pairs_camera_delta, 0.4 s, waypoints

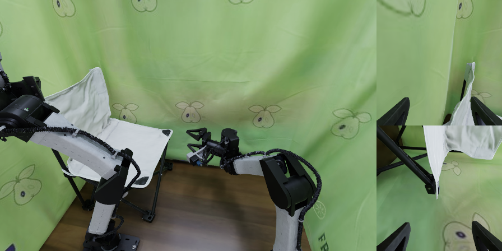R 6 60 856, -88 -28 39, -4 -76 -65, 79. L -445 -113 518, -27 -57 78, 96 -17 21, 78. Camera 799, 0 -80 -60

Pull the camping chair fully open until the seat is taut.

R: position x=+1 y=+3 z=+4 rotation rx=-1.2 ry=+0.0 rz=-0.2 grip=-1 | L: position x=+3 y=-1 z=+0 rotation rx=+0.0 ry=+0.1 rz=+0.6 grip=+1
